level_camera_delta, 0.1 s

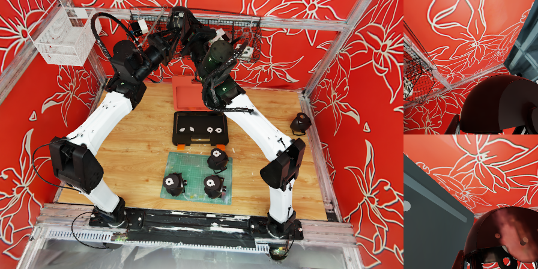R -31 327 594, -35 -41 84, -50 84 21, 4. L -68 396 619, 65 -27 71, 6 -91 -40, 23. Camera 897, 2 84 54, 100 -2 0

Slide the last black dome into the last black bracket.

R500498499500500500496 L503506504498500502499
